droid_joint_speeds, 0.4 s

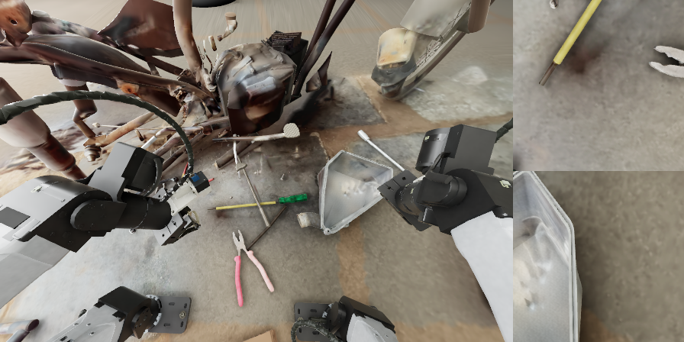R joints -19 67 56 -51 17 35, 250 -366 169, 33 -41 -85, -84 -54 -6, 34. L joints -16 63 51 -62 14 29, 200 128 139, 19 -31 -93, -74 -67 7, 49. Camera 86 -44 560, 52 4 -86, 4 -100 -2

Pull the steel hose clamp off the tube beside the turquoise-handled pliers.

[0.00, 0.00, 0.00, 0.00, -0.01, 0.00, 0.62, 0.39, 0.15, 0.15, -0.31, -0.27, 0.22, 0.53]
